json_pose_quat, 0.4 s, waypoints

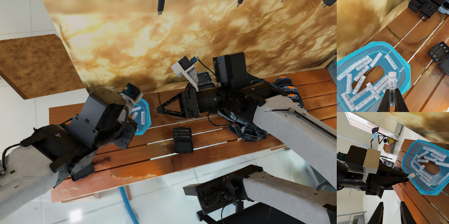R 254 -146 175, 20 91 -36, 32 -41 -85, 26. L 270 -62 101, 34 -53 -77, -78 -62 8, 9. Camera 89 -30 615, 32 -26 -91, -32 -93 16
{"right": {"position": [0.254, -0.146, 0.175], "rotation": [0.535, -0.822, -0.083, -0.176], "gripper": 0.026}, "left": {"position": [0.270, -0.062, 0.101], "rotation": [0.180, 0.854, -0.397, 0.284], "gripper": 0.009}}

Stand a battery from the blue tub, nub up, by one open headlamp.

{"right": {"position": [0.262, -0.138, 0.164], "rotation": [0.535, -0.823, -0.073, -0.175], "gripper": 0.025}, "left": {"position": [0.260, -0.076, 0.144], "rotation": [0.255, 0.741, -0.521, 0.338], "gripper": 0.006}}
